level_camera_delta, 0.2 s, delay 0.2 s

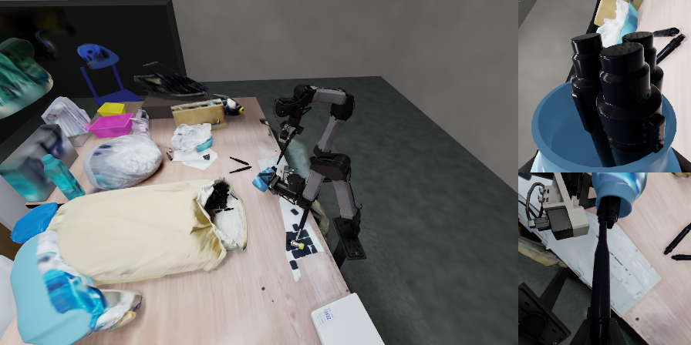R 141 700 968, -20 97 -11, -88 -12 46, 15. L 28 845 855, -79 4 61, 29 91 31, 83. Camera 954, 0 68 73, 100 0 0

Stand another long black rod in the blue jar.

R488498496502504509485 L500500500500500500459
